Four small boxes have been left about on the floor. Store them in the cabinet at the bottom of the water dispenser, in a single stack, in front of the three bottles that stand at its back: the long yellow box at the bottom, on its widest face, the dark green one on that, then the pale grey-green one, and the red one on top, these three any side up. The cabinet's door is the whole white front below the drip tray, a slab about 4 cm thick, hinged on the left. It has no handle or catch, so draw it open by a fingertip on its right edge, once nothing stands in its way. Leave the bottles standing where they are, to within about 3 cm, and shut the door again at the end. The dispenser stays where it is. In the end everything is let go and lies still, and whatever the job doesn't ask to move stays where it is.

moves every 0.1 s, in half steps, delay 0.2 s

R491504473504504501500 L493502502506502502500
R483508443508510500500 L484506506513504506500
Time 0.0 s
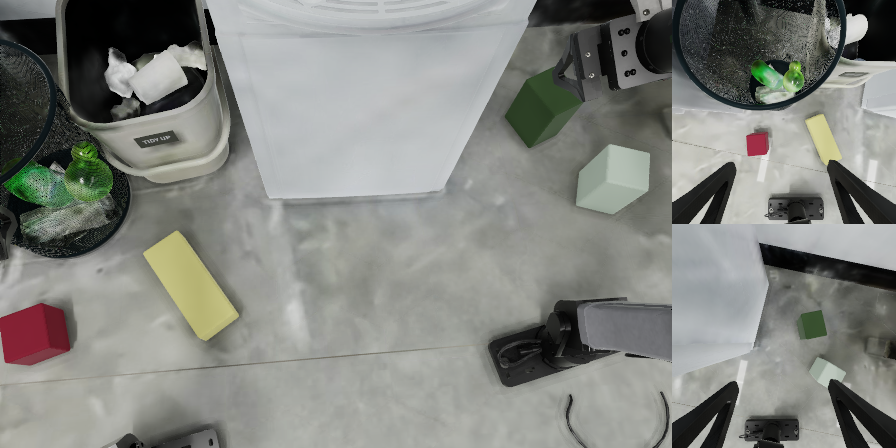C569 R574607340487587547596499528092 L404609289487588546596501527092

R481506436510512503500 L481506507515504506500
R482498431513512504500 L487502503517506507500
R484504433512514503500 L492498500517506505500
R479518428505514504500 L493504494513506504500
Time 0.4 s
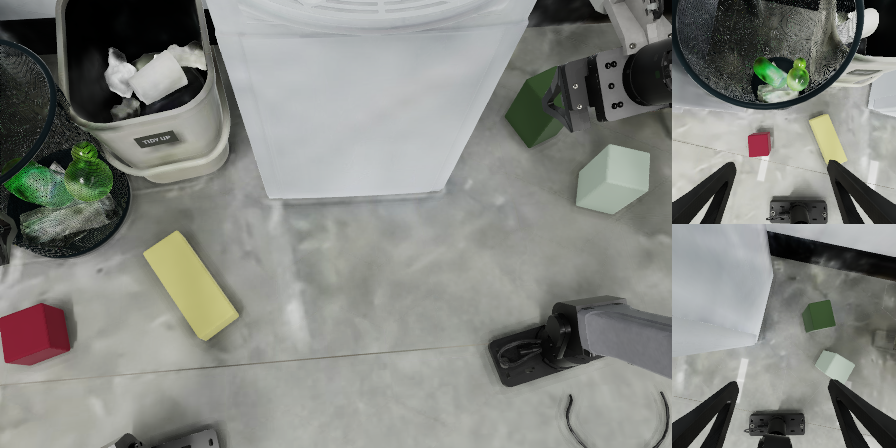C569 R571610331487587547596499527092 L401613289486588545596501528092

R488512449505512504500 L497502497512506503500
R483512451507512506500 L497506497510506503500
R473518449507510506500 L494510492510506503500
R459520440508506508500 L491516487510504503500
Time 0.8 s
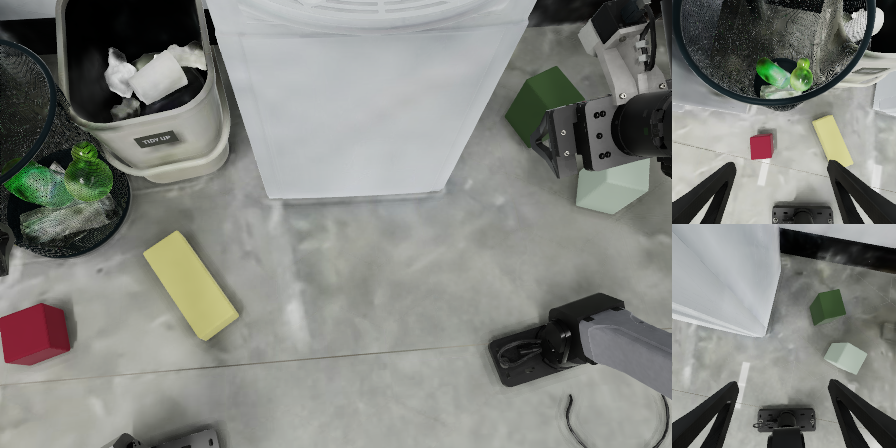C569 R566612320486585550597500526092 L400615287485587547596502528092

R449514459511508512500 L491516487510504503500
R444510478513512514500 L493516490510506503500
R433510494512512516500 L493514490510506503500
R447502504512514516500 L495508495510506503500
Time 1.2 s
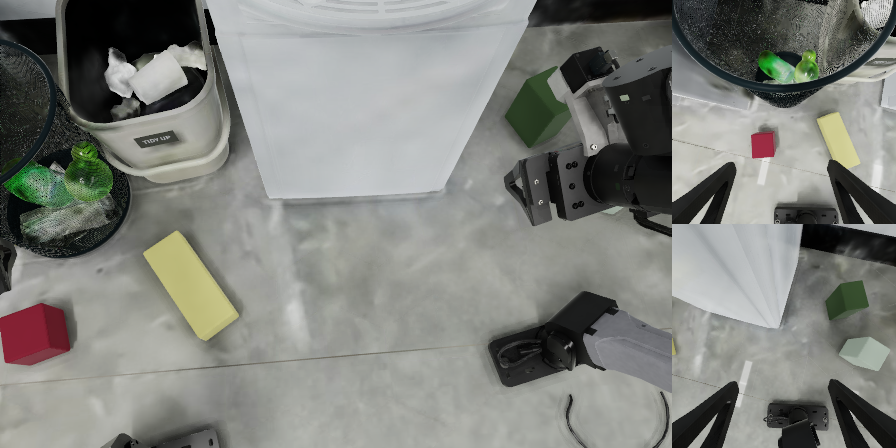C569 R557616310480584550594502533092 L398620284484587547596502529092

R444506507511512513500 L495508495510506503500
R436514505508506508500 L495512495512506503500
R421522499507500506500 L493518490510504503500
R437516503507502506500 L496510493510504503500
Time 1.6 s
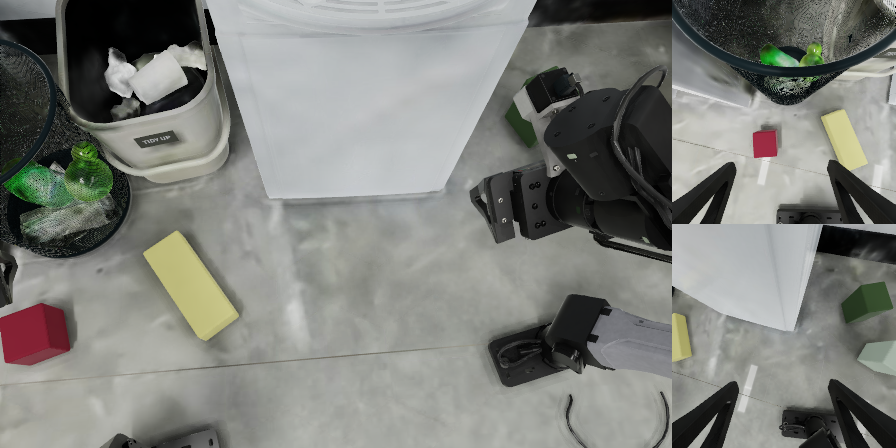C569 R547618307475582552594506534092 L396624281484587547596502529092

R437514501507504506500 L495508495509504505500
R432516497509502507500 L495512495509506505500
R424518491508498508500 L493518490510504503500
R438516497507500506500 L496512493510504503500
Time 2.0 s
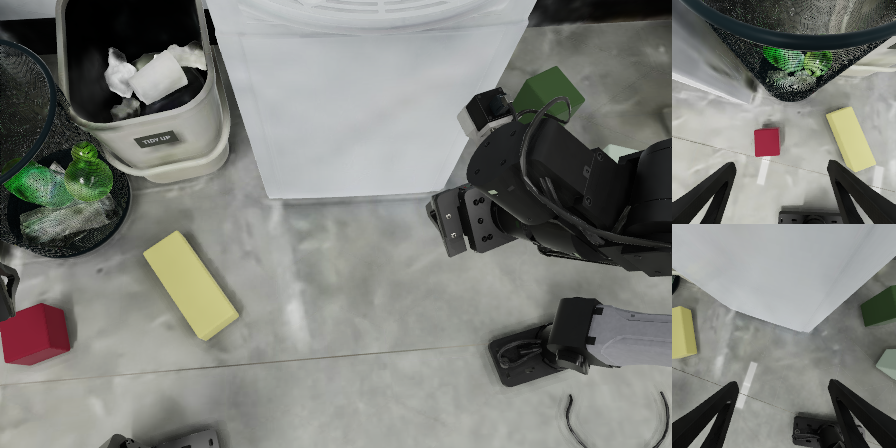C569 R536623305474583550592505539092 L394629279484587546595502530092

R437514497509502507500 L495512495510504503500
R429512494508502508500 L495512495509506505500
R416518487508500508500 L492518492509504505500
R433512494508502508500 L495512495509506505500
